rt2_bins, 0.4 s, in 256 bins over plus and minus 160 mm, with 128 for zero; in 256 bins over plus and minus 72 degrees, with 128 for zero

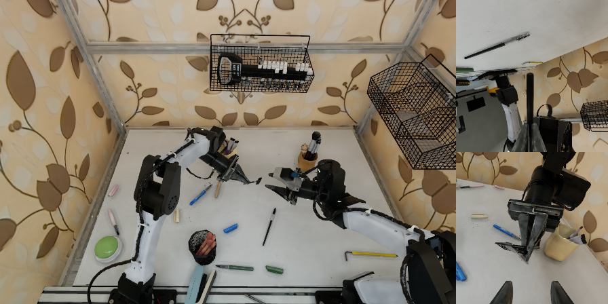R 307 -81 200, 43 87 -25, 88 -33 34, 35. L 347 -8 140, -35 -81 -47, 80 -52 30, 4. Camera -141 44 857, 66 1 -75, 1 -100 -1

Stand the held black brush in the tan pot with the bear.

0 128 128 128 128 128 128 158 128 128 128 128 128 128 255
